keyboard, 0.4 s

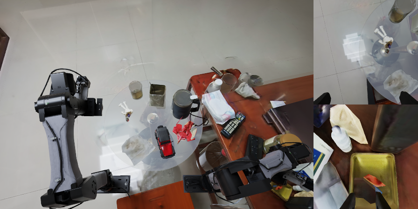R 563 782 49, 46 78 -42, -65 -2 -76, 29. L -269 599 315, 1 90 44, 100 -1 1, 92. Camera 898, 2 87 48, 100 -2 0

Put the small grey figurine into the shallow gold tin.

R> a3 f8 s1 j1 x4
